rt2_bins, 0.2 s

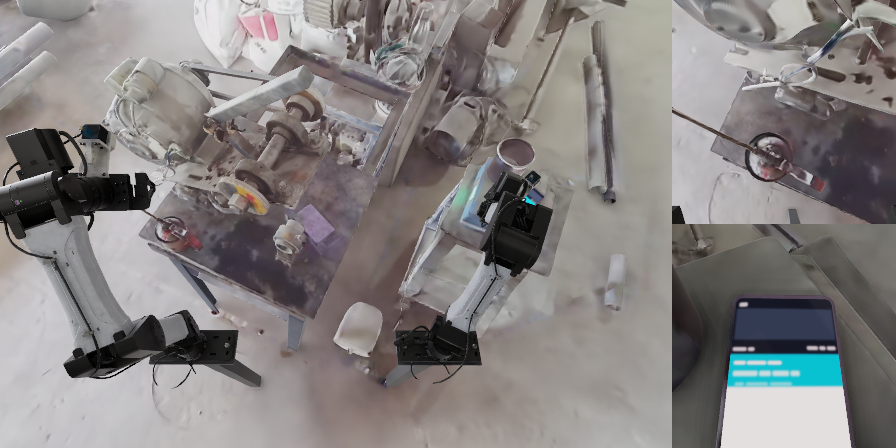R 416 -590 36, 47 -67 -58, -81 -59 3, 93. L 238 368 366, 63 -1 -78, 0 -100 1, 95. Camera -171 -41 978, 48 -1 -88, 0 -100 1

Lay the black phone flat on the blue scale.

0 118 141 148 126 126 128 0 128 128 128 128 128 128 0
